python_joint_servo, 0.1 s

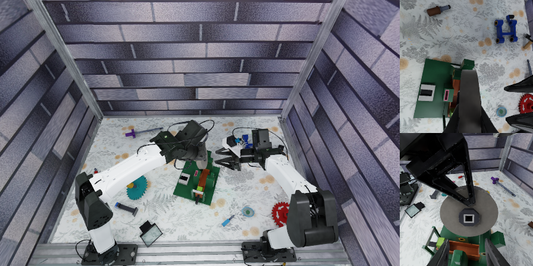R joints 6 84 57 -26 -68 -50, 305 -121 228, 15 94 -31, 99 -15 -1, 45. L joints -50 105 105 -55 -8 -44, 318 -41 243, 46 -34 -82, -16 -94 30, 20. Camera -115 -36 903, 63 -1 -78, -2 -100 0
right.servo_j([0.100, 1.460, 0.993, -0.454, -1.179, -0.879])
right.gripper.move(0.045)
left.servo_j([-0.872, 1.835, 1.826, -0.967, -0.139, -0.759])
left.gripper.move(0.020)

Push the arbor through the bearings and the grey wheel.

right.servo_j([0.077, 1.426, 1.015, -0.576, -1.106, -0.908])
left.servo_j([-0.892, 1.854, 1.836, -1.000, -0.177, -0.732])
left.gripper.move(0.000)
